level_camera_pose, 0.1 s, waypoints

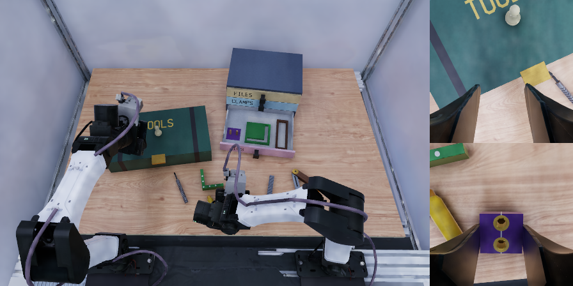R 43 949 331, 9 76 65, 99 -4 -10, 46. L -252 813 500, 20 72 67, 96 0 -28, 51. Camera 974, -1 85 52, 100 1 0
R511737333509576565599496490046 L437703375520572567596500472051

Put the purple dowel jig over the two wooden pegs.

R509727338502579562600497499034 L437703375519572567596500472052
